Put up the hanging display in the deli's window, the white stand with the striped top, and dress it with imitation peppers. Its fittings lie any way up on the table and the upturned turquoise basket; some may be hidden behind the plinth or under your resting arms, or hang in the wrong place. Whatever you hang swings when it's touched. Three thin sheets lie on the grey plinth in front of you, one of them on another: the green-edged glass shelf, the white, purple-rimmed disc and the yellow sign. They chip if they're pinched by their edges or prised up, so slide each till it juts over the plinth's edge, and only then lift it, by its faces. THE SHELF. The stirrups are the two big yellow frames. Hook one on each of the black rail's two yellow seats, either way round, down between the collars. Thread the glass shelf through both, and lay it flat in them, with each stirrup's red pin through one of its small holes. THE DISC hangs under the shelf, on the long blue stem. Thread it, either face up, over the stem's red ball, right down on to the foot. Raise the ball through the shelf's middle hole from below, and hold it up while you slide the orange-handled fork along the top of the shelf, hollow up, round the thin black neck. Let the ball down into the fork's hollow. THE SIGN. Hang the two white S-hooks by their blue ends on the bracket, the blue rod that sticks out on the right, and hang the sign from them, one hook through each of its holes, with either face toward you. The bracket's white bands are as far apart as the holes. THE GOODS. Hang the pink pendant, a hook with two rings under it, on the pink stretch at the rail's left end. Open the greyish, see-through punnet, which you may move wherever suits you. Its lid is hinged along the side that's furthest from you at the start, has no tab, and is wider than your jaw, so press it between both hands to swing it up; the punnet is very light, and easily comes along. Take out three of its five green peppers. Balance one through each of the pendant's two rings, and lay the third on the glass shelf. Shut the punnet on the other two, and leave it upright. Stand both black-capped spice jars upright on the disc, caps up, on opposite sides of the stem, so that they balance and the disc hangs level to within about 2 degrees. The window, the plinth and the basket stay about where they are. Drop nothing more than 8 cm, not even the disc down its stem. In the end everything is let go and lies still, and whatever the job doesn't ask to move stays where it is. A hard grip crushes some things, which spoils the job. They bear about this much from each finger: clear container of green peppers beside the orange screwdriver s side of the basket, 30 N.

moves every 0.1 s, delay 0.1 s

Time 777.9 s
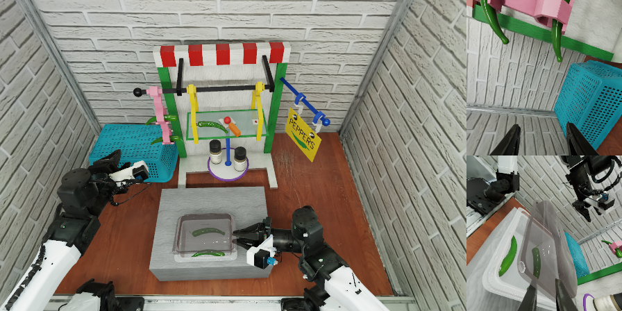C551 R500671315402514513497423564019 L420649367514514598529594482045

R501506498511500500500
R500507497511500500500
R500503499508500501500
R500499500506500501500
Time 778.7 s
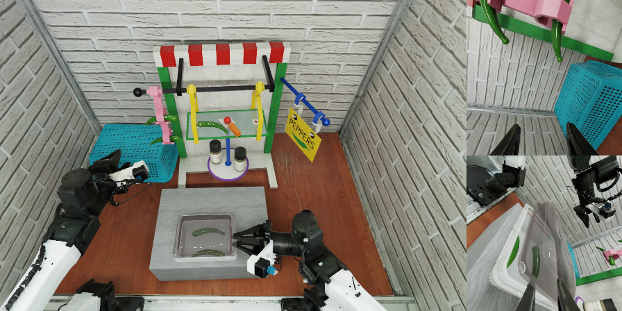C551 R501673314402513513495416553021 L420649367514514598529594482045

R501498501
hold
hold
hold
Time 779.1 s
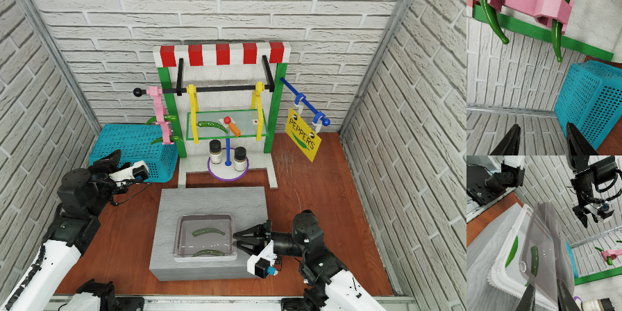C551 R501673314402513513496415553021 L420649367514514598529594482045

hold
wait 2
R503501500
R506501500
R508501499
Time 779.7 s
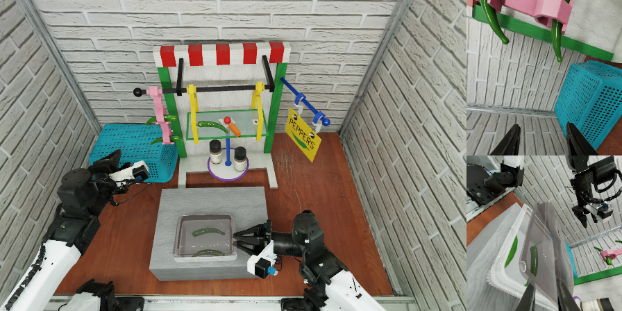C551 R501673314402512514497415552021 L420649367514514598529594482045

R509502497
R509503496498497499500
R509503495498497499500
R511501494499496499500
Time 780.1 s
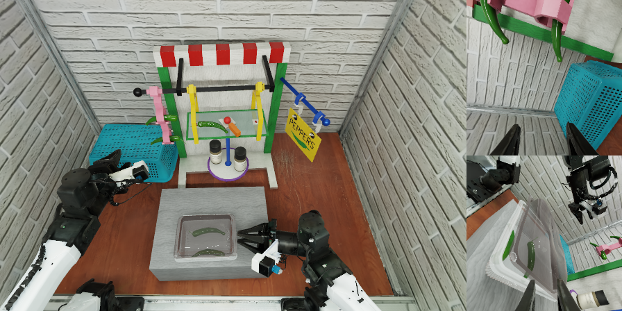C551 R504672315402512516499415553021 L420649367514514598529594482045

R512498493500496499500
R513496493500496499500
R512493493500495500500
R511490492501495500500
